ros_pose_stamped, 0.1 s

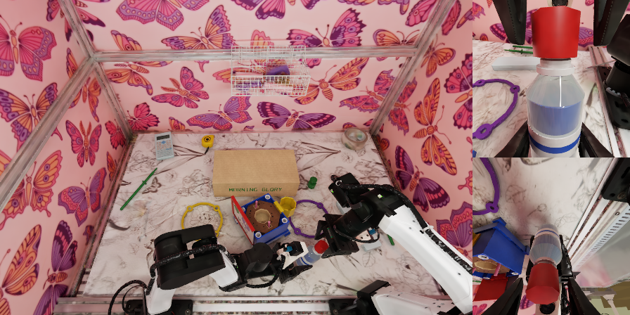R 137 -168 164, -9 38 -92, -99 -14 4, 49. L 131 -137 79, 21 -95 -22, -98 -22 1, 46. Camera -128 62 880, 64 1 -77, 0 -100 -1
right_pose: {position: {x: 0.1370, y: -0.1683, z: 0.1642}, orientation: {x: -0.738, y: 0.644, z: 0.163, w: 0.117}}
right_gripper: {position: 0.0489}
left_pose: {position: {x: 0.1306, y: -0.1368, z: 0.0793}, orientation: {x: 0.611, y: -0.486, z: 0.484, w: 0.395}}
left_gripper: {position: 0.0464}

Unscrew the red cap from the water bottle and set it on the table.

right_pose: {position: {x: 0.1390, y: -0.1711, z: 0.1622}, orientation: {x: -0.724, y: 0.662, z: 0.156, w: 0.113}}
right_gripper: {position: 0.0500}
left_pose: {position: {x: 0.1306, y: -0.1368, z: 0.0793}, orientation: {x: 0.612, y: -0.485, z: 0.484, w: 0.395}}
left_gripper: {position: 0.0005}
